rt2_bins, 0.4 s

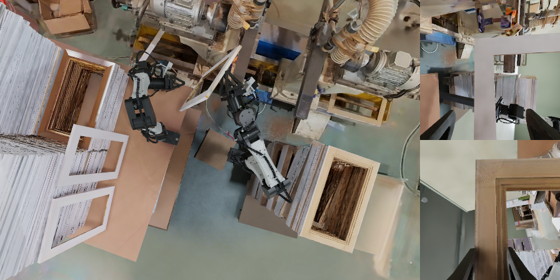R 283 2 463, 79 60 15, -6 32 -95, 37. L 271 206 143, 32 -88 -36, 2 -37 93, 81. Camera 5 10 1349, 3 -2 -100, 28 -96 3

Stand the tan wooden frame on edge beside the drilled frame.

0 128 128 128 128 128 128 255 122 93 106 128 134 125 37
